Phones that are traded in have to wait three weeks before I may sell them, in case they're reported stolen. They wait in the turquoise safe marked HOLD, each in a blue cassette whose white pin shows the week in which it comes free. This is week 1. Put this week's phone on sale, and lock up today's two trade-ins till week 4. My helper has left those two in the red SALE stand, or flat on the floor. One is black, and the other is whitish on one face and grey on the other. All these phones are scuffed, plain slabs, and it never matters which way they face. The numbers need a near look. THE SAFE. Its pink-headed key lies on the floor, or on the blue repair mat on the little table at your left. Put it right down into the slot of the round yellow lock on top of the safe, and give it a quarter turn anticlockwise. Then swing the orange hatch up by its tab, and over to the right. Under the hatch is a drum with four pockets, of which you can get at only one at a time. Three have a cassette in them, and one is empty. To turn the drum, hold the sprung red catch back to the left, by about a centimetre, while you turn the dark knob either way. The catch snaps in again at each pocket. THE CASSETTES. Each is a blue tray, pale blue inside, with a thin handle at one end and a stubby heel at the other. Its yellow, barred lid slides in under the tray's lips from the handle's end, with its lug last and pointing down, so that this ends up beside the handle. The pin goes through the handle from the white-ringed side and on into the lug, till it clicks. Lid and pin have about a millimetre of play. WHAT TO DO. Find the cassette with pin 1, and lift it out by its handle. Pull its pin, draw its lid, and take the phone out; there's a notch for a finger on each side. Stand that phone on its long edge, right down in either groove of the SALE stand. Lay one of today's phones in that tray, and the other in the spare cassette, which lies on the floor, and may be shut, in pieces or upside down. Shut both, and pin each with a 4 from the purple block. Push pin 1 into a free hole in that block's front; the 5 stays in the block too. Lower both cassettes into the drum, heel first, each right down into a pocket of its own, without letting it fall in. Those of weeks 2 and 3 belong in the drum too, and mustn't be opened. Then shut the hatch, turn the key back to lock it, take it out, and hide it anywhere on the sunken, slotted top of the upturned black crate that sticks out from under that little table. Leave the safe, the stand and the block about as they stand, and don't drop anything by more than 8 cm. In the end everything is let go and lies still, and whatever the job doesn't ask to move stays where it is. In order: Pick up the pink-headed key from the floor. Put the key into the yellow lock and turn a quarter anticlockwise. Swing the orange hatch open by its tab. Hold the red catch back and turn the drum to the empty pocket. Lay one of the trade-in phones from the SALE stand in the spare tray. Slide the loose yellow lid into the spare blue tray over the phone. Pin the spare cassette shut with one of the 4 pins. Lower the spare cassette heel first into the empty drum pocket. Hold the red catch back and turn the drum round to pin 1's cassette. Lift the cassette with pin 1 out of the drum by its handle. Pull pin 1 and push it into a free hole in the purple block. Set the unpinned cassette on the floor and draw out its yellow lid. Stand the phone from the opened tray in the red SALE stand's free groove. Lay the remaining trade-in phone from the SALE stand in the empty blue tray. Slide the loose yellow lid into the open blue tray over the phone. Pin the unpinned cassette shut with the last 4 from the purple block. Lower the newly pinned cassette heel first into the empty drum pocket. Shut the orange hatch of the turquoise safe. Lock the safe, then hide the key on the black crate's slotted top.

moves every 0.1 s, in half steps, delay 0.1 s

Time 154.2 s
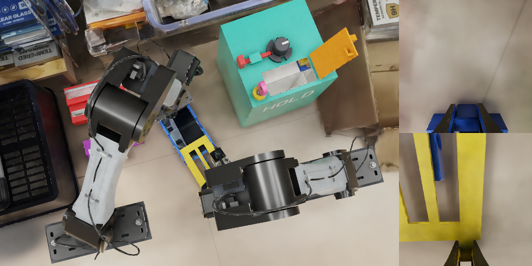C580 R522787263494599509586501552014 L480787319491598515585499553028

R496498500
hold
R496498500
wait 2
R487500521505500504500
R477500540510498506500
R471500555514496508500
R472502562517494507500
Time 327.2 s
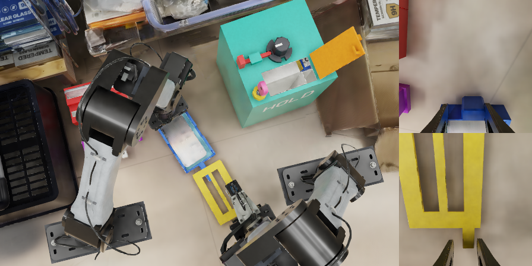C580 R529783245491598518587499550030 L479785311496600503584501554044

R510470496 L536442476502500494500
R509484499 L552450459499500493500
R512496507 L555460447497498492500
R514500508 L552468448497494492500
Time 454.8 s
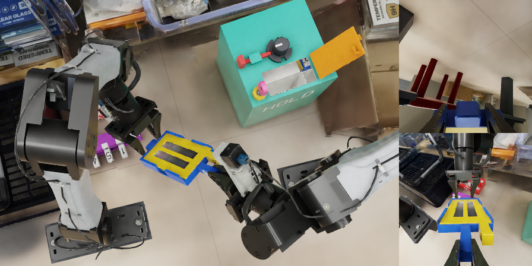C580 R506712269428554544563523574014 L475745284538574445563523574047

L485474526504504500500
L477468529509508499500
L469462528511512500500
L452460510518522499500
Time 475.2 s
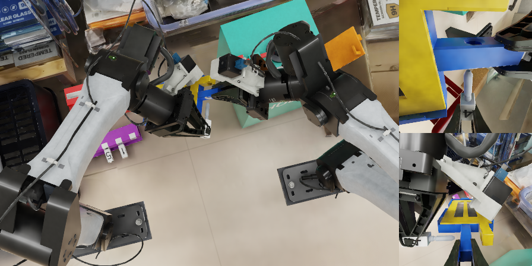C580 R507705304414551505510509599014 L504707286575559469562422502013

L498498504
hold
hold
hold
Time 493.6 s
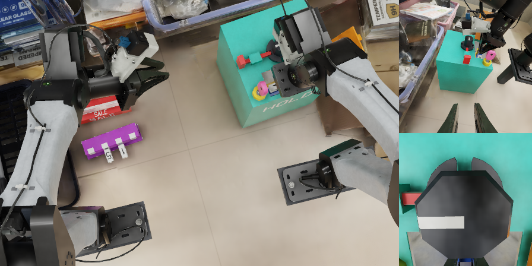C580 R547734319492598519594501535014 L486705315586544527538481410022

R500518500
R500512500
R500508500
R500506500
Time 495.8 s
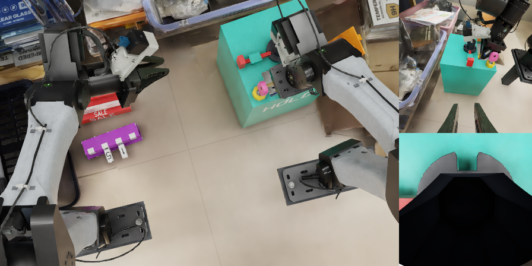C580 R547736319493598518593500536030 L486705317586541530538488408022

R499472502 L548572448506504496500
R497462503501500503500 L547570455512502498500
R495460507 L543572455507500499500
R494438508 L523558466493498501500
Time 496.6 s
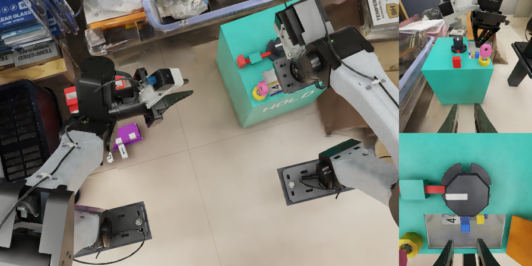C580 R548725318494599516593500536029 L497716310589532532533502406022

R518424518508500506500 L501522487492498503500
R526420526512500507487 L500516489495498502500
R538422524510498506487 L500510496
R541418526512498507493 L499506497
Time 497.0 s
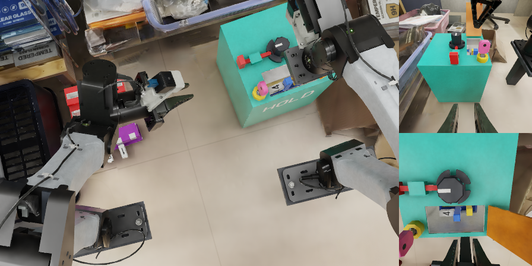C580 R552714321495598518594499533016 L497719309589534531533499406022

R526436522512494507500
R532444522510492508494
R545448521506492507495
R556442528508494508500
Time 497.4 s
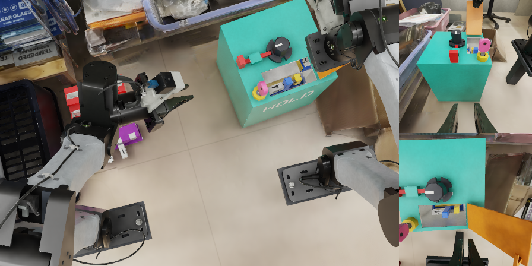C580 R560705325494597523595498531007 L497719308588535532534499406022

R559456531506490507500
R563468531504488506500
R566478530502488505500
R544482520504486506500
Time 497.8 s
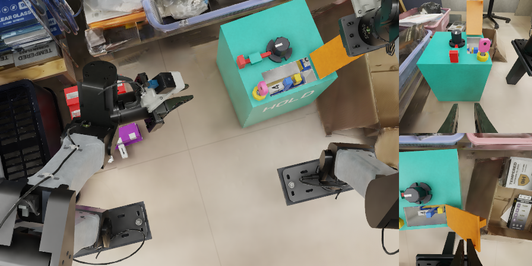C580 R572699330495597525596498529005 L497719308588535532534499406022

R539502521504486506500
R539518521504488506500
R538524522504490506500
R521536513501492507500
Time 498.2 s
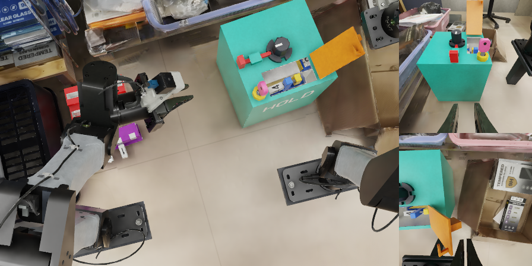C580 R581700333494596526595497531005 L497719308588535532534499406022

R506544502499492508500
R496550494496494509500
R496546494496496509500
R496540494497496507500
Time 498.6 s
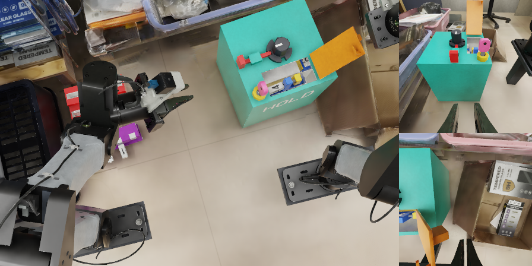C580 R584706335494596527594497533005 L497719308588535532534499406022

R496534494497498507500
R494530493497498507500
R496530494499498508500
R496530494497498507500
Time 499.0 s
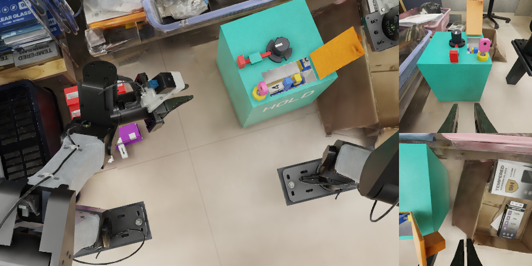C580 R584710335494596527594496534005 L497719308588535532534499406022

R495530491496498509500
R494522493496498509500
R494518493497500507500
R493514495499498508500
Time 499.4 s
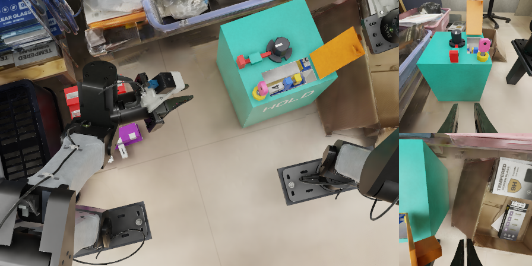C580 R585712335494596527594497534005 L497719308588535532534499406022

R492512492499498508500
R492512492499500508500
R492510492499500508500
R493506495500500506500
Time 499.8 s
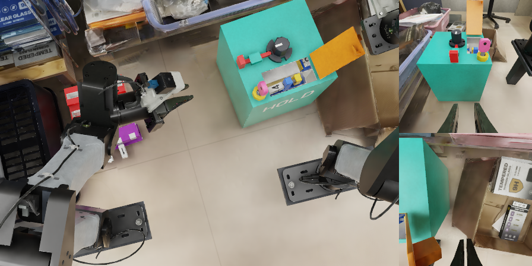C580 R584713335493596526594498534005 L497719308588535532534499406022

R496502498
hold
hold
hold
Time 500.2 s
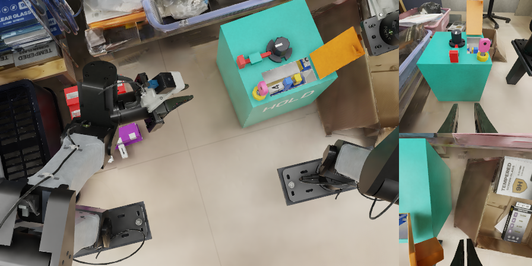C580 R584713335490596526594500534005 L497719308588535531534499406022

hold
hold
R487500495
R474498489
R462484486498500499500
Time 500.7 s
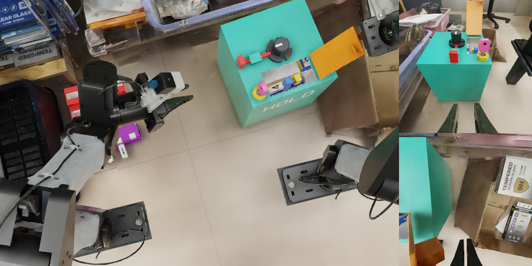C580 R583714334490596525594501534005 L497719308588535531534499406022

R456466486
R453456483
R446452479
R438454478
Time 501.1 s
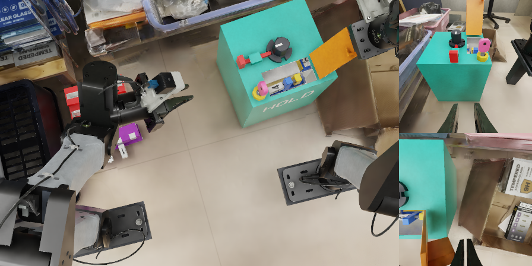C580 R576711331490596525593501536005 L497719308588535531534499406022

R439450485505506498500
R440458488508508497500
R440472488510510498500
R442492484508512497500
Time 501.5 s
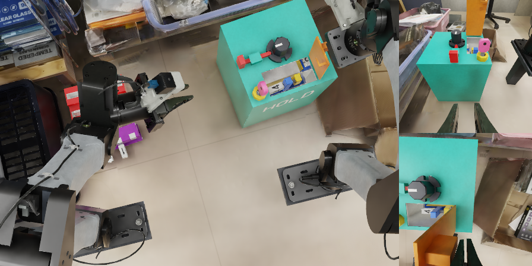C580 R564708327487597522592503539005 L497719308588535531534499406022

R439512479506514496500
R450536479498514495500
R460548481492516492500
R475554487488516488500
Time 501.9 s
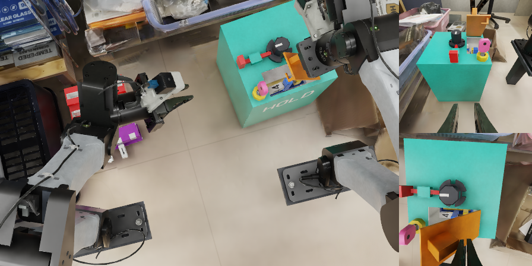C580 R553711323486596523591503540005 L497719308588535531534499406022

R484556491486514488500
R495542496489512489500
R498534499491508490500
R499530502491506490500
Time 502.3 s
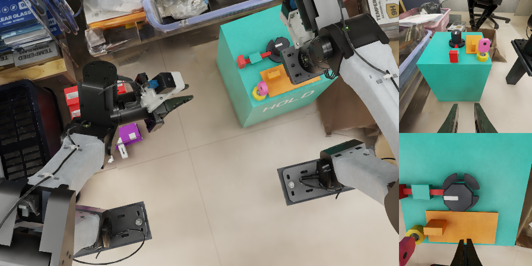C580 R549719321490598515593504537005 L497719308588535531534499406022

R498530499491504490500
R500520500495504491500
R502516501498504490500
R503516503498504490500
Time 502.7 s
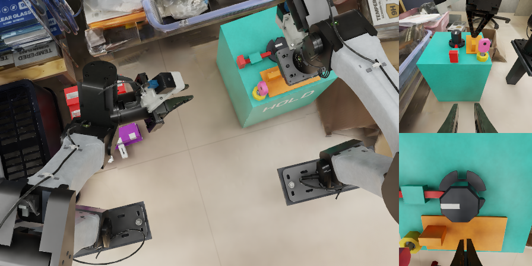C580 R548724321492599510593504536005 L497719308588535531534499406022

R504518502498504490500
R506514502497502492500
R506514502497502492500
R503516503497502492500
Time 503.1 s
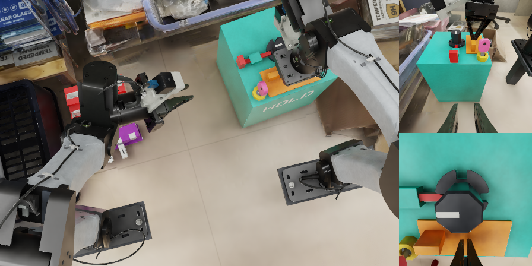C580 R548726320494600507594503535005 L497719308588535531534499406022

R503514503499502493500
R503508503500502494500
R504504502500502494500
R504504502500502494500
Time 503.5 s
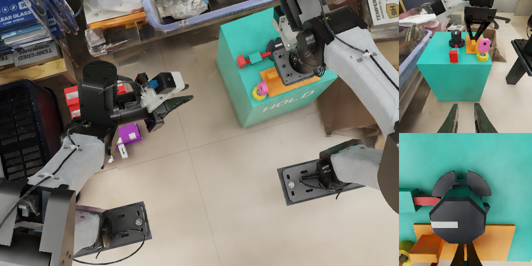C580 R548727321494600505594503535005 L497719308588535531534499406022

R504504502500502494500
R504504502500502494500
R504504502500502494500
R504504502500502494500
R504504502500502494500
R506474502500502494500 L511496500491490505500
R506444502500502494500 L521494502481478509500
R503442508504502495500 L517492505483478510500
R510432539513498499500 L513486516480468511504
R524430547513494499500 L515484521477462514500
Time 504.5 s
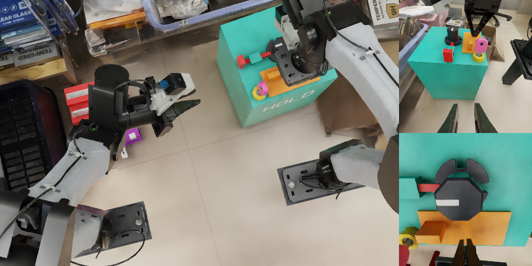C580 R549723319496600501594503535005 L500720306586541531538492408022

R543438563515488500500 L519474527477458514505
R554454573515482500500 L517464537482456512500
R553470561512478498500 L512464540487460510500
R551474560509474499500 L511466537487460510500
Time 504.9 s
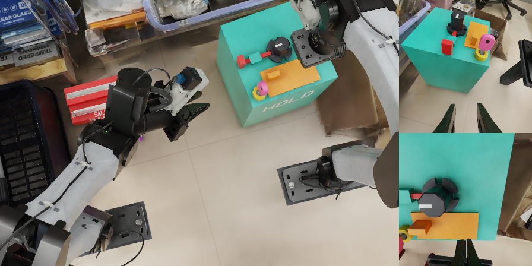C580 R556717327495600506593502536005 L504721305577553535551482416028

R551472565511472500500 L512464533487460510500
R547474563511474500500 L513462531490464509500
R549474564510474502500 L514460534491462507500
R551474569512474503500 L515460532490462509500
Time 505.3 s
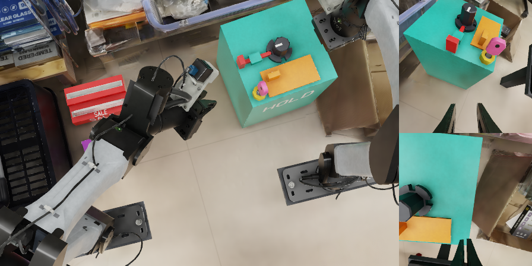C580 R565715335494600507590502544005 L507721305568563538563477426028

R550474567510476502500 L516464530490464509500
R527478544509480499500 L517466531485460509500
R508480527507484499500 L521470528480456511500
R500482515506490500500 L524468530479452513500
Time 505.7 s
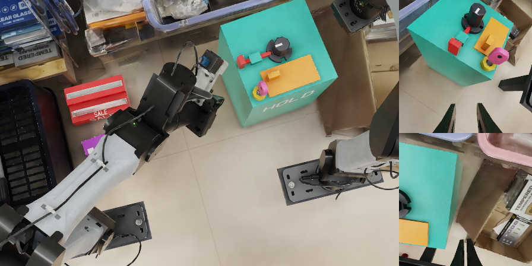C580 R572714342492599509586502552005 L510718306558572538573474437028

R500482515506494500500 L526464530479450513500
R500482515 L526464532479450513500
R500482515 L526464530480450511500
R500486511 L527464529482450512500
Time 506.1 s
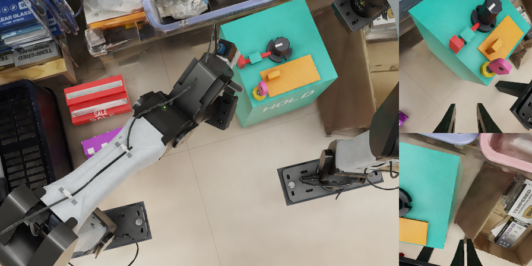C580 R572713343492599510584501555005 L515717306543584534586473457028

R500494504 L528466527482450512500
L530466526482450512500
L530468526483450510500
L531468524483452510500
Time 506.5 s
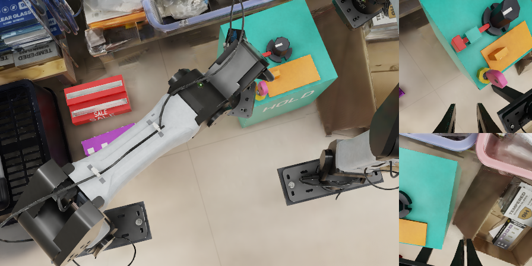C580 R572712344492599512584500555005 L519715307527593526595478480028

L532470522482452512500
L535470521482454512500
L536472522482454512500
L535474519482454512500
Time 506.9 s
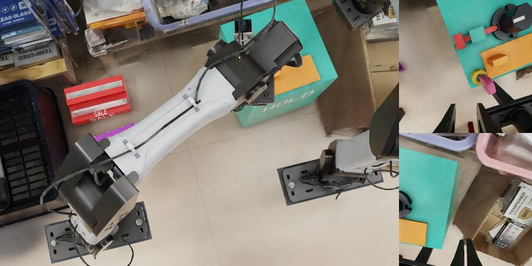C580 R572712344492599512584500555005 L524712307513598515599486503028

L536476517483456510500
L538482514483458510500
L537488509482460508500
L529500508490472502500
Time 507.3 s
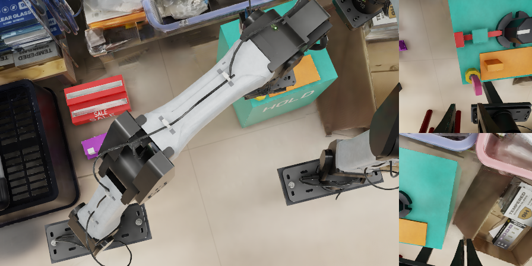C580 R572712344492599512584500555005 L529710309502600503597497524028

L518510508498482499500
L507508503502490501500
L503510503504494502500
L503516503503494503500
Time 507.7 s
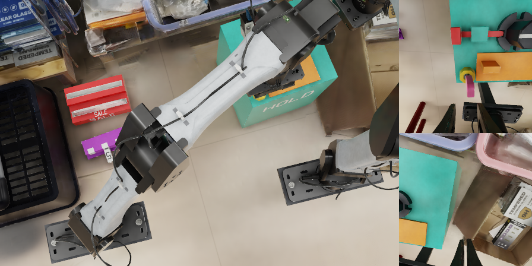C580 R572712344492599512584500555005 L532711309502600499595498532028

L498520499500496504500
L498514499
L496512498
L497506501
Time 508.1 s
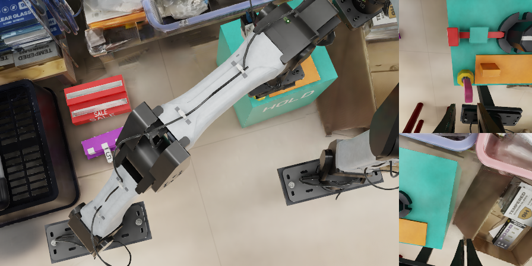C580 R572712344492599512584500555005 L532713309502600498594498533028

L497504501
L497502501
L497502501
L497502501
L497502503
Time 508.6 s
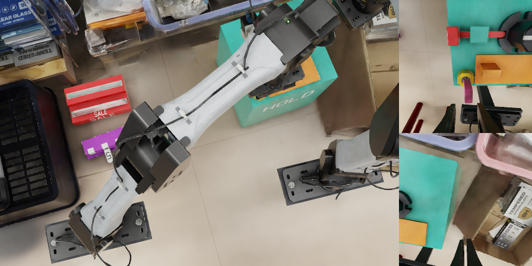C580 R572712344492599512584500555005 L532714309502600498594498534028

L496502505
L496502505
L497502503
hold
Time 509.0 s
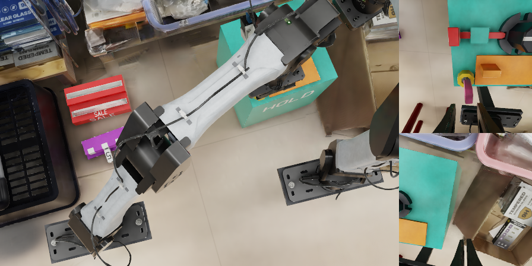C580 R572712344492599512584500555005 L532714309502600499594499534028

hold
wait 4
L500506500
L500514500
L500520500
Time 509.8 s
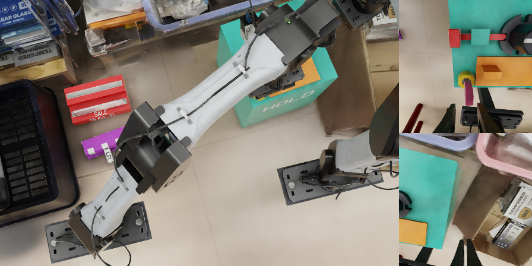C580 R572712344492599512584500555005 L532715309501600499594499534028

L500522500
L500518500
L498518499
L498512499
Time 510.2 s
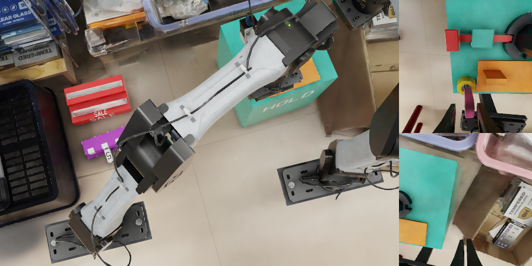C580 R572712344492599512584500555005 L532719310500600499594500534028

L498510499
L500510500
L500506500
hold
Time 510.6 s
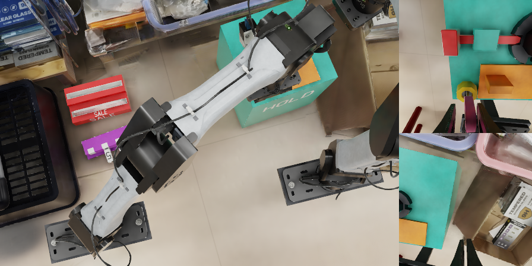C580 R572712344492599512584500555005 L532722309500600498594501534028

L500496500
L500494500
L500492500
L500490500
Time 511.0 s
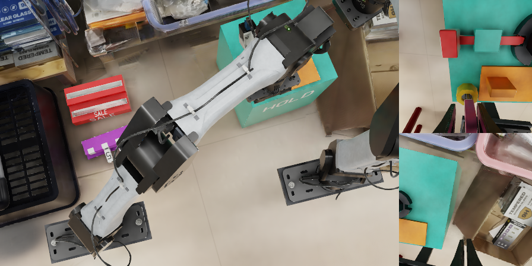C580 R572712344492599512584500555005 L532723309499600498594501534028

L502488501
L500488500
L500488500
L500488500
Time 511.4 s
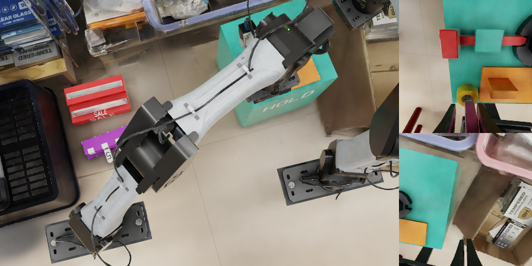C580 R572712344492599512584500555005 L532723309499600498594501534028

L502488501
L502490501
hold
hold
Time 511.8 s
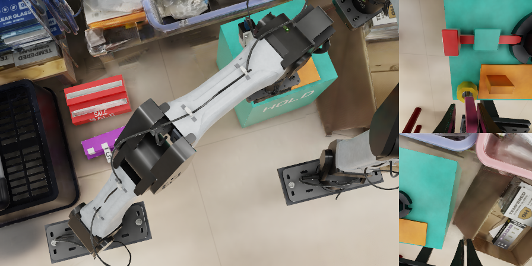C580 R572712344492599512584500555005 L532722309500600499594500534028

L500500500500500500473
L500500500500500500473
L500500500500500500492
L500500500500500500493
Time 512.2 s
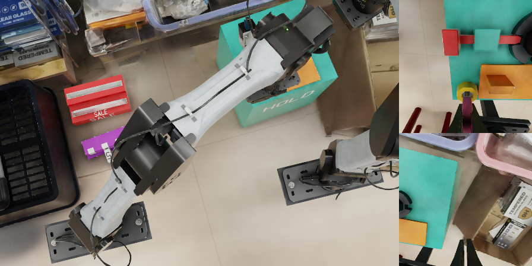C580 R572712344492599512584500555005 L532722309501600499594500534009

L500500500500500500493
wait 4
L500500500502544501493
L500500500502588501493
L500500500502624501493
L500500500504642502493
